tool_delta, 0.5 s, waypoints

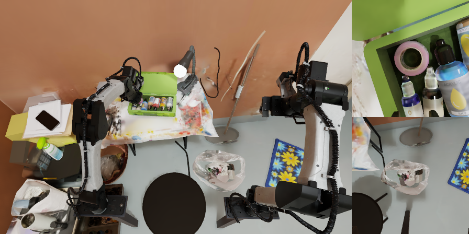R 351 543 405, 2 88 47, 100 1 -5, 94. L -236 780 661, 1 92 39, 92 15 -37, 25. Camera 855, -1 82 57, 100 2 0

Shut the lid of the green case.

R500500500 L519492469507508514512
